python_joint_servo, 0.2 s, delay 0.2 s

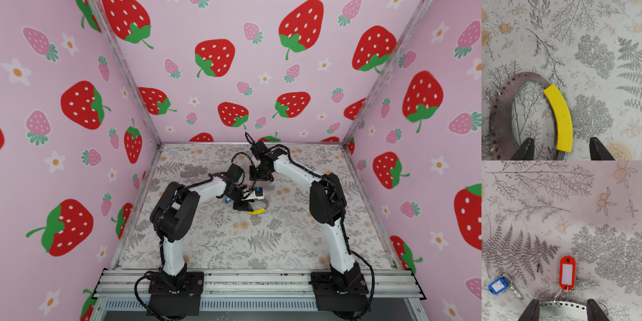R joints 34 129 111 -52 -5 28, 427 -4 89, 23 27 -94, 14 -96 -24, 37. L joints -31 110 69 -30 36 58, 296 14 67, -8 -65 -76, -100 9 3, 43. Camera -112 61 888, 63 0 -77, 0 -100 0
right.servo_j([0.592, 2.250, 1.942, -0.904, -0.092, 0.486])
right.gripper.move(0.037)
left.servo_j([-0.535, 1.912, 1.207, -0.532, 0.635, 1.010])
left.gripper.move(0.043)

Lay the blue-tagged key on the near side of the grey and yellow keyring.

right.servo_j([0.455, 2.094, 1.723, -0.907, -0.136, 0.351])
right.gripper.move(0.038)
left.servo_j([-0.498, 1.833, 1.243, -0.663, 0.479, 0.853])
left.gripper.move(0.044)
